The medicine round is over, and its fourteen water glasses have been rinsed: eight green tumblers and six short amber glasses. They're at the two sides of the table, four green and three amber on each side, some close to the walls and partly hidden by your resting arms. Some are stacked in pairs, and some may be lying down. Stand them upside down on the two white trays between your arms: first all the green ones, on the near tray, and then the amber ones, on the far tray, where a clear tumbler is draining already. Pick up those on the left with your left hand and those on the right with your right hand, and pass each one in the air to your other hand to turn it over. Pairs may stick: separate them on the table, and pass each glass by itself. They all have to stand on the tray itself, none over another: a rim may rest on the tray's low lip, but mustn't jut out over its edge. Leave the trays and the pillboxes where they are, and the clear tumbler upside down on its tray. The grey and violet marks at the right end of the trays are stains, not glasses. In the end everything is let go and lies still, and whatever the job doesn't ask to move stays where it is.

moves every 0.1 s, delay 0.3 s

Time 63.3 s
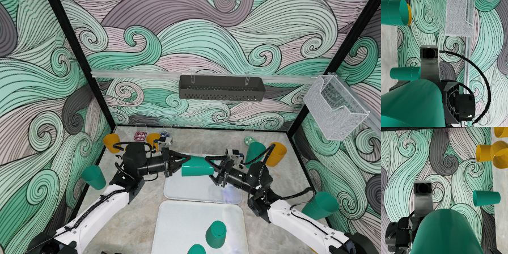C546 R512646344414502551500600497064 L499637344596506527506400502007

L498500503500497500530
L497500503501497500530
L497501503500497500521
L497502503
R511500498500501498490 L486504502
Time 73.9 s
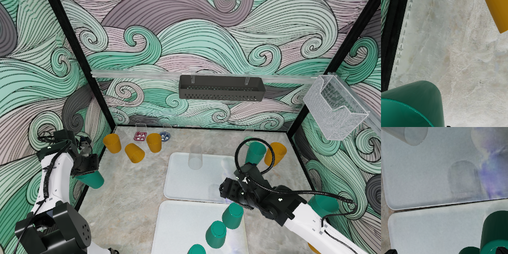C546 R535666326470581550587545480078 L398669351501594535597491521006

R483482508503496519500 L514463486503502489494
R481479509504495521500 L522465488505501486494
R479476511505495523500 L530468489507501482494
R480478510505496523500 L531470492508500482494
R477474511506495526500 L537471499511498480494
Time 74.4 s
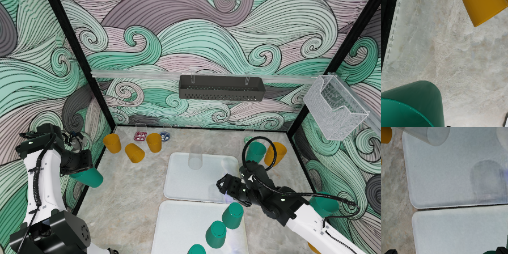C546 R532664329456574550579559482078 L401656346512592537596480520006

R475470513507495529500 L542474506514497477494
R474466515507495531500 L548479512515497474494
R474463515508494533500 L551484516514497472494
R478466511508494526500 L539487517512498478494
R479468511508494526514 L537485520512498478494
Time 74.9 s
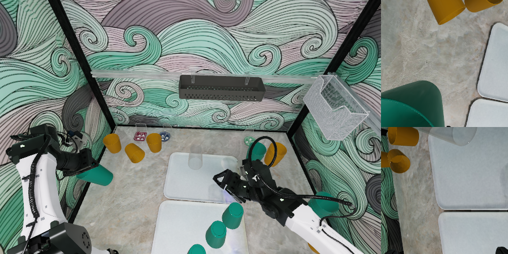C546 R527662333441562552563575483078 L412648342529585544590460519006

R478468511507494526514 L538483521513498478494
R482473510507494523508 L534483519511500481494
R482472510507494524500 L537481519511501479494
R482468510508494526500 L538479520511501477494
R484470509508495523500 L534483517509502479494
